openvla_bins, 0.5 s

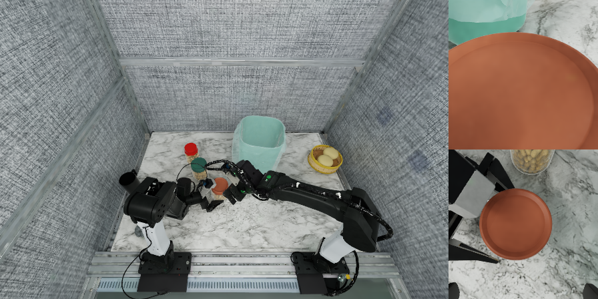R 32 164 796, -47 21 86, 63 -60 49, 94. L -35 211 894, 85 -8 52, 42 69 -60, 94. Camera 876, 0 -64 -77

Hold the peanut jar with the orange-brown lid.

128 128 128 128 128 128 255 132 127 129 128 128 128 255
